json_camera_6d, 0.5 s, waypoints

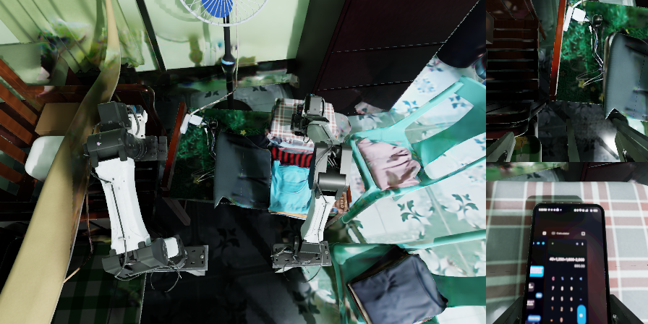R 265 -167 1100, 11 -17 98, 99 11 -9, 78. L -282 -37 769, -1 -2 100, 100 -4 0, 95. Camera 1573, 1 -46 -89
{"right": {"position": [0.265, -0.167, 1.100], "rotation": [0.093, -0.978, -0.185, 0.990, 0.111, -0.092], "gripper": 0.078}, "left": {"position": [-0.282, -0.037, 0.769], "rotation": [-0.039, -0.999, -0.017, 0.999, -0.039, 0.005], "gripper": 0.095}}

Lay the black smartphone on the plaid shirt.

{"right": {"position": [0.254, -0.163, 1.112], "rotation": [0.083, -0.980, -0.182, 0.995, 0.091, -0.034], "gripper": 0.037}, "left": {"position": [-0.282, -0.037, 0.769], "rotation": [-0.039, -0.999, -0.017, 0.999, -0.039, 0.005], "gripper": 0.095}}
